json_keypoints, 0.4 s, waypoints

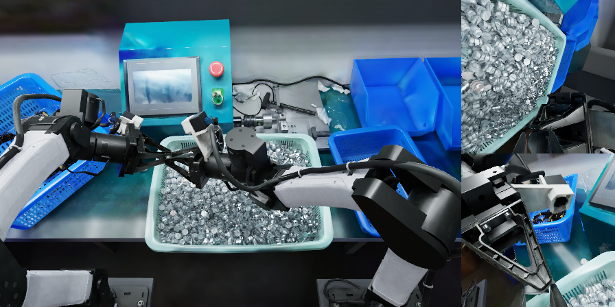R 269 141 231, 27 95 -16, 85 -31 -43, 19. L 276 161 235, 20 -83 -52, 27 -47 84, 17. Camera -73 -1 779, 54 2 -84, 1 -100 -2
{"right": {"points": [236.9, 27.1, 250.2, 252.2, 147.3, 239.5, 285.4, 135.2, 222.7]}, "left": {"points": [252.3, 259.9, 298.1, 280.6, 151.8, 250.7, 270.8, 169.2, 219.6]}}

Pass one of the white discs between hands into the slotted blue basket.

{"right": {"points": [236.7, 25.0, 249.7, 252.9, 144.6, 238.2, 282.5, 134.1, 223.3]}, "left": {"points": [251.5, 263.2, 300.5, 282.2, 151.2, 260.0, 268.2, 176.3, 215.2]}}
